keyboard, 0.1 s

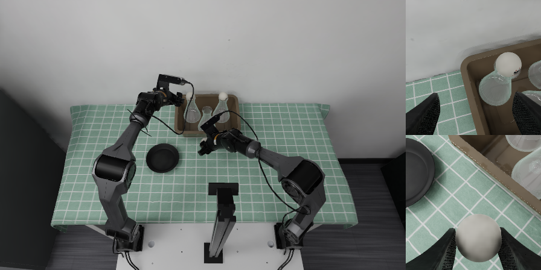R 15 882 502, -38 83 41, 73 0 68, 39. L -127 776 667, 20 69 70, 97 -1 -26, 68. Camera 1013, 0 85 52, 100 0 0

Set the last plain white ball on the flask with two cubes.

R> d6 r13 w21 i2 e2 j1 x5 L> a22 f1 s18 q2
